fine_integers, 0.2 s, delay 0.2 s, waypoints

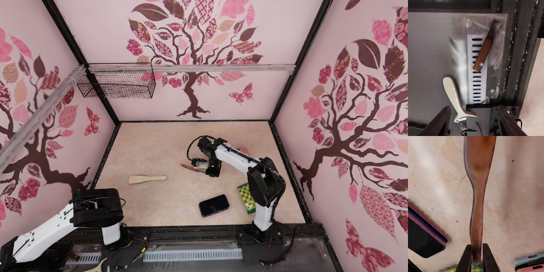R 274 -106 89, 0 -1 -100, 96 -28 0, 11. L -77 478 100, 4 6 -100, 100 -2 4, 53. Camera -127 -41 893, 64 -2 -77, -3 -100 0
27414,-10568,8870,25081,18866,-119,1065,-7731,47765,10020,-22233,-21914,-1096,5297

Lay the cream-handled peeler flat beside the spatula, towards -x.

27444,-10546,8890,25108,18859,-34,0,-10069,45573,8639,-19950,-24269,-107,5172
